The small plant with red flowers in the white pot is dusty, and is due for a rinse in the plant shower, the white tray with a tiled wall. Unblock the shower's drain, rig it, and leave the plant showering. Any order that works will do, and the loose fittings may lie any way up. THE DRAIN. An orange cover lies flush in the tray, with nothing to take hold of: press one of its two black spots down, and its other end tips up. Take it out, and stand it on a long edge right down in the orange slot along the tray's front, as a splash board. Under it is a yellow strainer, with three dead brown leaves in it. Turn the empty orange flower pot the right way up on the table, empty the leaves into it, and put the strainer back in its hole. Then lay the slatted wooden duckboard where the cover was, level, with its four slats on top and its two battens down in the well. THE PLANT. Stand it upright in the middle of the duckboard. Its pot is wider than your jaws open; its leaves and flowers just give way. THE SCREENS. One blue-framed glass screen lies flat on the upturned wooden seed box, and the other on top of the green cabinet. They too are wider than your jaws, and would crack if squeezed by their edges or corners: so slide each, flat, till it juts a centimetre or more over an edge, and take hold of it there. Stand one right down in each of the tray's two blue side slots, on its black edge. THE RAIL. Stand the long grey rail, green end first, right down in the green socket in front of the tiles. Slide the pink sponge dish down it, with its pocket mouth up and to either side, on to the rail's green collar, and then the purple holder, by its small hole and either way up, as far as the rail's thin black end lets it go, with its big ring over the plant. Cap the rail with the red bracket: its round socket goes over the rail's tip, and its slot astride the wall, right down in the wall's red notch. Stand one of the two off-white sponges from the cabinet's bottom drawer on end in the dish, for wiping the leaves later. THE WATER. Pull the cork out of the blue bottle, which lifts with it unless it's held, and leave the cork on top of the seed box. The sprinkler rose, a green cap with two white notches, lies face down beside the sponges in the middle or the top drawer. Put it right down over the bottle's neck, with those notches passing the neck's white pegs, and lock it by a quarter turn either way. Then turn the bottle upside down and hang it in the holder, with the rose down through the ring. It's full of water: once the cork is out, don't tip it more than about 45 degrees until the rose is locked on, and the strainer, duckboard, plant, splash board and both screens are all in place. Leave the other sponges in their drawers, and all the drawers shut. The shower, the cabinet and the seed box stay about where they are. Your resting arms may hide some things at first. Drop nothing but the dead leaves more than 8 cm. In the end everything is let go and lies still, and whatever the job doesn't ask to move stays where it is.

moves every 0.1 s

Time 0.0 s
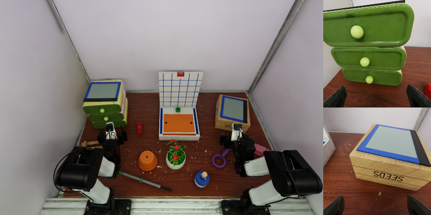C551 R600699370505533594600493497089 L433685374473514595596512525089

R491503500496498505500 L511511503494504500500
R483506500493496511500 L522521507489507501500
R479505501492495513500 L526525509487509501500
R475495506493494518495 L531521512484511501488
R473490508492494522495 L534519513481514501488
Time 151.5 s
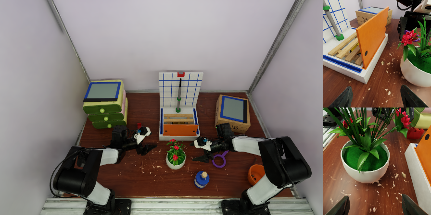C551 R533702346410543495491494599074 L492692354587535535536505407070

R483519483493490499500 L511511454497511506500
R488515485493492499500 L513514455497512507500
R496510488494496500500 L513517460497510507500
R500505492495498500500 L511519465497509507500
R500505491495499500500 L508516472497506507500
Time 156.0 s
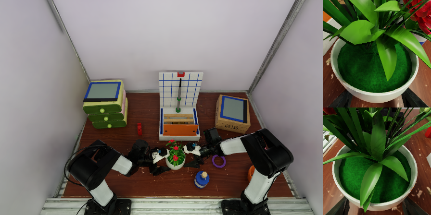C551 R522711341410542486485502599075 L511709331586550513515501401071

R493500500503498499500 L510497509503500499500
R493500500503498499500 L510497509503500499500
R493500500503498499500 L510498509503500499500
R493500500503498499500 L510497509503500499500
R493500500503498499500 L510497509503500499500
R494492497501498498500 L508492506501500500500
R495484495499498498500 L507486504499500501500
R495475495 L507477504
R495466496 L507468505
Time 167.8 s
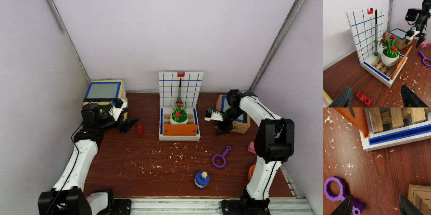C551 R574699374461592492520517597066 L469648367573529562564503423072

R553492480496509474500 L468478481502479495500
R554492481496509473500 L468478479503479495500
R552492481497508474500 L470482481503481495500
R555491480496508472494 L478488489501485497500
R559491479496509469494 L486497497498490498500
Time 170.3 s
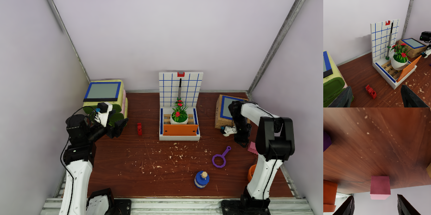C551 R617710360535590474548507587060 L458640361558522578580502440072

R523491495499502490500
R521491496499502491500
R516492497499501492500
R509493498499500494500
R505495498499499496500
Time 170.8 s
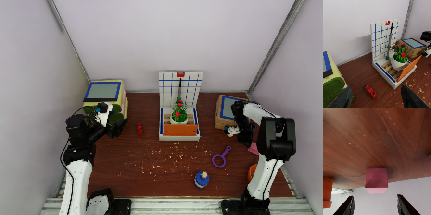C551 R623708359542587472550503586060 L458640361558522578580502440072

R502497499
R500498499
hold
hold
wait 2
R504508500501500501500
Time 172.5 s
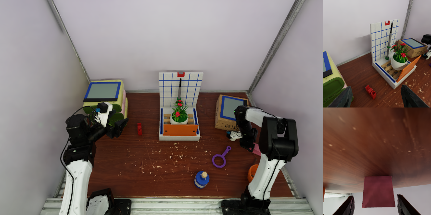C551 R627715356543586472551503586060 L458640361558522578580502440072

R504508500
R503508501
R502506502
R502506502
R502505502
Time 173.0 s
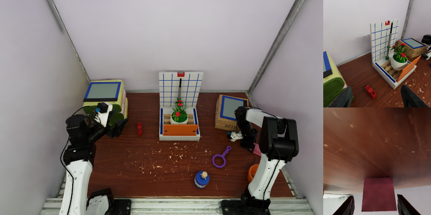C551 R628715355543586472551503586060 L458640361558522578580502440072

R502505502
R502504502
R501504501
R500503500
hold
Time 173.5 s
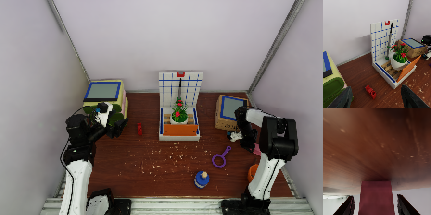C551 R628717356543586472550503586060 L458640361558522578580502440072

hold
hold
hold
R500500500500500500468
R500500500500500500468
R500500500500500500484
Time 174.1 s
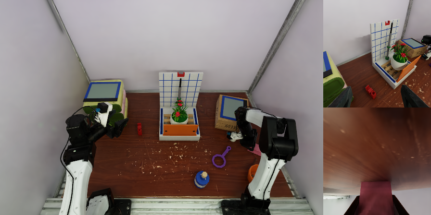C551 R628717356543586472550503586039 L458640361558522578580502440072

R500500500500500500490
R500500500500500500490
R500500500500500500490
R499486496498500500490
R499473493497500501490
R496469489498505507490
R493467489501510512490
R488469490506516517490
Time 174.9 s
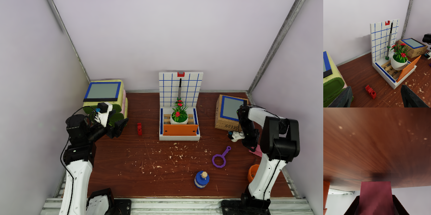C551 R628713352536587466554510584039 L458640361558522578580502440072

R483472491508519519490
R477473496511521518490
R474473502513522518490
R471471509516523516490
R470468514517523515490
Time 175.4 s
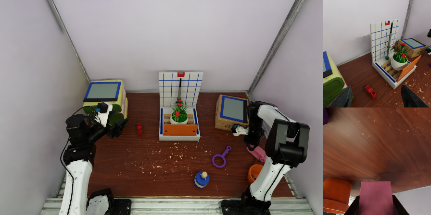C551 R624708351513594469569514571039 L458640361558522578580502440072

R468465519518523514490
R466463523519523514490
R465461526520523514490
R465459527520523513490
R464457530520523513490
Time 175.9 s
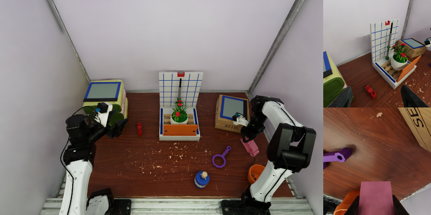C551 R616700357495599487584511553039 L458640361558522578580502440072

R462455532521522513490
R469463525517517511490
R470461525517516511490
R470458529519517512490
R473460528518514510490
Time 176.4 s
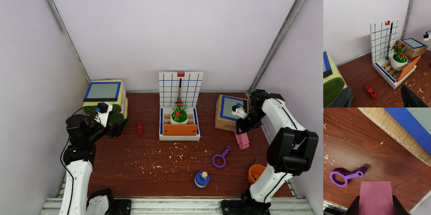C551 R607691364484599504593513535039 L458640361558522578580502440072

R471456530519514511490
R469452532520515512490
R472455530519513511490
R469452530520514512490
R468448531521514513490
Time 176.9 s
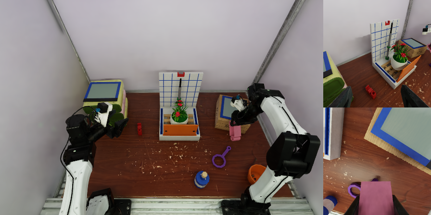C551 R599683371479596519596517521039 L458640361558522578580502440072

R470450530521513513490
R468446531522513514490
R467443531522513515490
R469444530521512515490
R468440531522512516490
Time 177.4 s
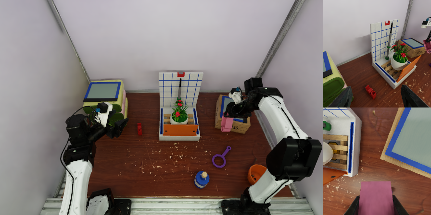C551 R590674378473590535596525509039 L458640361558522578580502440072

R467438530522513517490
R469439528522511516490
R467436528522511517490
R467432528523511519490
R470435526522510518490
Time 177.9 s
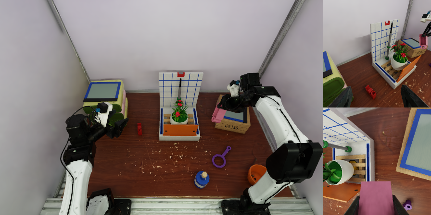C551 R580665384469581549593537498039 L458640361558522578580502440072

R468431525523510519490
R467427525524510521490
R473434521522508517490
R478438518520505515490
R477436518520507517490
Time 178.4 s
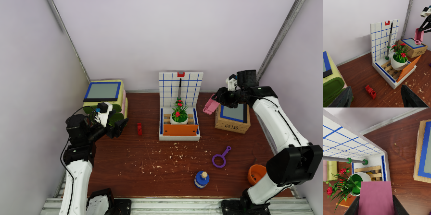C551 R572658390465571561586550491039 L458640361558522578580502440072

R471429520522509520490
R474433517521506518490
R482438513520504514490
R483434514521507516490
R476428517523509521490
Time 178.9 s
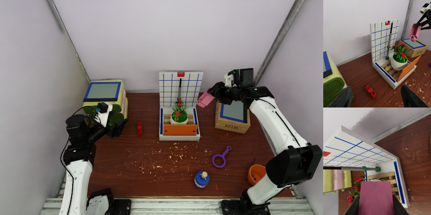C551 R565651394462561570578562488039 L458640361558522578580502440072

R472423519524511525490
R478432513522508521490
R480433513521508522490
R482434513521510524490
R478430514522511527490
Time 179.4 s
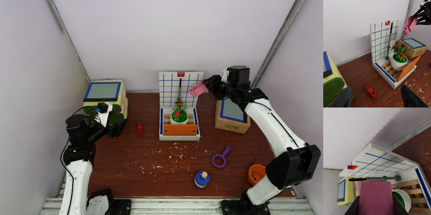C551 R557643400461547579564576487039 L458640361558522578580502440072

R477430513522511529490
R480429512522511531490
R485433512522511531490
R487437511522511532490
R489442509521511531490
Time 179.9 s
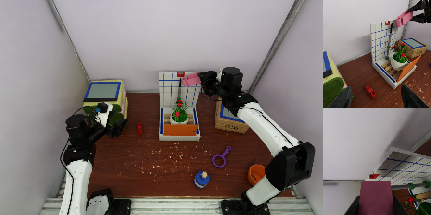C551 R548637406464526590537592488039 L458640361558522578580502440072

R490446508521510531490
R492452506521509529490
R494459505520508528490
R495470504517506523490
R496476502515504519490
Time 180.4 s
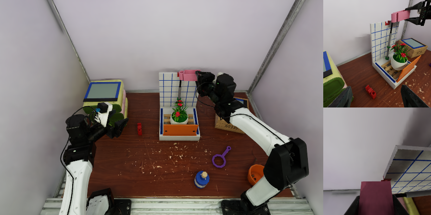C551 R544637409471510595513599494039 L458640361558522578580502440072

R496478500514503515490
R497472499514501512490
R497470498514500510490
R497470497513499508490
R497473496512499507490
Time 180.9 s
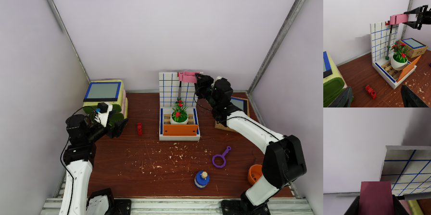C551 R544641410473506596507600496039 L458640361558522578580502440072

R497476496510499506490
R497477497510499506490
R496478497510499506490
R496479497510499506490
R496477497510499505490
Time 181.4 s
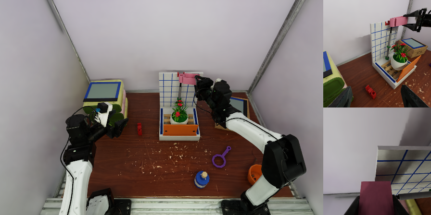C551 R544644410474507596507600495039 L458640361558522578580502440072

R496473497510499505490
R496469497511499506490
R496468496511498506490
R495469496511498506490
R495469496511498506490
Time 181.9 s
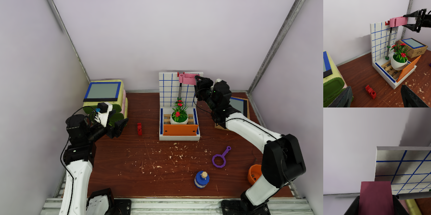C551 R544644410474506596507600495039 L458640361558522578580502440072

R495471496510498505490
R497476497508498504490
R499481497506499503490
R500485498504500502490
R500489498503500501490
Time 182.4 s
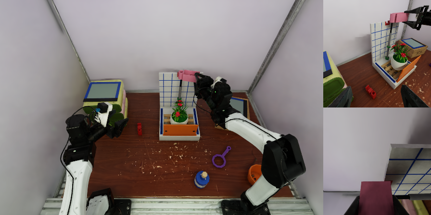C551 R543639410474499596503600502039 L458640361558522578580502440072

R500492498
R501493498
R501494499
R501495499
R501495499
R501495499
R501496499
